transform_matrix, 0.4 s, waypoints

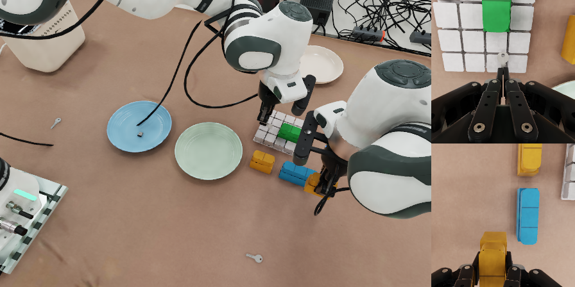R 248 -226 112, 0 0 -100, 99 -10 0, 32. L 431 -52 62, -1 3 -100, -100 10 2, 4. Camera -98 -70 719, 52 17 -84, 31 -95 0
right matrix: 0.104 0.995 0.002 0.248 0.995 -0.104 0.002 -0.226 0.002 0.001 -1.000 0.112; gripper: 0.032
left matrix: -0.096 -0.995 -0.014 0.431 -0.995 0.096 0.029 -0.052 -0.027 0.016 -0.999 0.062; gripper: 0.004

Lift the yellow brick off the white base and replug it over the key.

right matrix: 0.102 0.995 -0.002 0.249 0.995 -0.102 -0.005 -0.226 -0.006 -0.002 -1.000 0.111; gripper: 0.000
left matrix: -0.103 -0.995 -0.001 0.438 -0.995 0.103 0.003 -0.065 -0.003 0.002 -1.000 0.052; gripper: 0.000
